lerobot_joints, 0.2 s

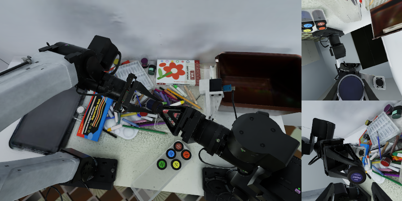R joints 50 31 21 -8 -7 66, 159 -13 209, 50 81 -31, 16 -44 -89, 59. L joints -15 82 52 -58 68 -74, 182 27 187, -24 -90 -37, 89 -35 29, 33. Camera 50 2 557, 36 8 -93, 8 -100 -5
{"right_j1.pos": 50.4, "right_j2.pos": 31.3, "right_j3.pos": 21.1, "right_j4.pos": -8.0, "right_j5.pos": -7.1, "right_j6.pos": 66.2, "right_grip.pos": 62, "left_j1.pos": -15.4, "left_j2.pos": 82.2, "left_j3.pos": 52.5, "left_j4.pos": -58.5, "left_j5.pos": 68.2, "left_j6.pos": -73.9, "left_grip.pos": 35}

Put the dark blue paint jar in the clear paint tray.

{"right_j1.pos": 50.4, "right_j2.pos": 34.0, "right_j3.pos": 22.3, "right_j4.pos": -8.2, "right_j5.pos": -7.7, "right_j6.pos": 65.9, "right_grip.pos": 63, "left_j1.pos": -15.4, "left_j2.pos": 82.2, "left_j3.pos": 52.5, "left_j4.pos": -58.5, "left_j5.pos": 68.2, "left_j6.pos": -73.9, "left_grip.pos": 24}
